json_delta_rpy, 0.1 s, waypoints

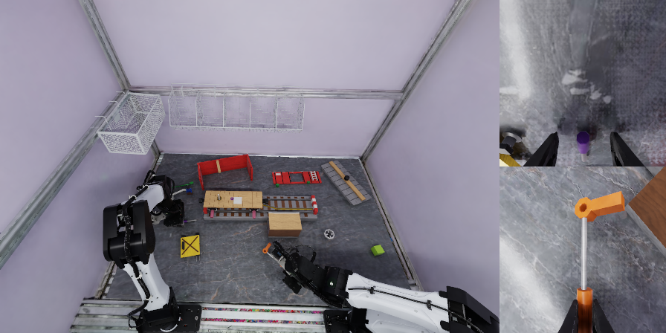R 156 -80 50, 42 36 -83, 77 -62 12, 13. L 341 347 16, 3 -18 -98, 98 17 0, 46. Camera -51 50 859, 64 1 -77, 3 -100 1

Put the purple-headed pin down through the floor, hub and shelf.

{"right": {"position": {"x": 0.4, "y": -0.4, "z": 0.2}, "rotation": {"roll": 0.3, "pitch": 0.3, "yaw": 0.7}, "grip": 0.00}, "left": {"position": {"x": 0.6, "y": 0.4, "z": 0.2}, "rotation": {"roll": 0.7, "pitch": -0.1, "yaw": 0.4}, "grip": 0.01}}
